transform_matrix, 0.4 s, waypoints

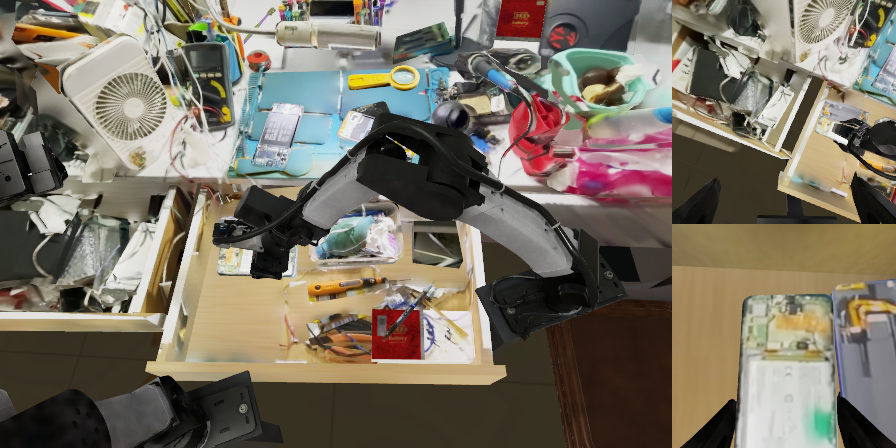R 286 151 -107, 19 50 -84, 94 -35 1, 69. L 276 353 305, 49 1 -87, 1 -100 -1, 92. Camera -110 69 714, 45 -10 -89, -32 -94 -6
right matrix: 0.292 0.937 0.194 0.286 0.789 -0.350 0.505 0.151 0.541 0.006 -0.841 -0.107; gripper: 0.069
left matrix: 0.872 0.007 0.489 0.276 0.003 -1.000 0.008 0.353 0.489 -0.005 -0.872 0.305; gripper: 0.092

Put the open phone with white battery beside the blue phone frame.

right matrix: 0.286 0.937 0.201 0.330 0.789 -0.350 0.505 0.135 0.544 0.014 -0.839 -0.106; gripper: 0.062
left matrix: 0.872 0.006 0.490 0.276 0.003 -1.000 0.008 0.353 0.490 -0.005 -0.872 0.305
